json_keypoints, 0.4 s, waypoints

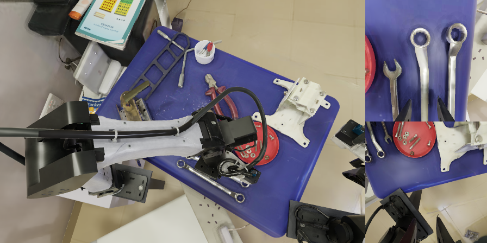R 131 -246 184, 15 22 -96, 83 -55 1, 23. L 98 11 25, -23 -22 -95, -94 32 15, 31. Camera 33 35 664, 27 16 -95, 20 -97 -10
{"right": {"points": [112.3, -272.3, 299.4, 112.8, -233.6, 183.8, 148.8, -257.5, 184.0]}, "left": {"points": [125.5, 36.7, 139.2, 74.3, 18.8, 29.1, 122.3, 2.6, 21.3]}}

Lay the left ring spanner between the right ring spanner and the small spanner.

{"right": {"points": [113.8, -272.3, 299.0, 112.6, -233.9, 183.3, 149.4, -258.0, 183.2]}, "left": {"points": [140.0, 30.4, 165.7, 88.0, 12.7, 55.9, 136.9, -3.4, 47.7]}}
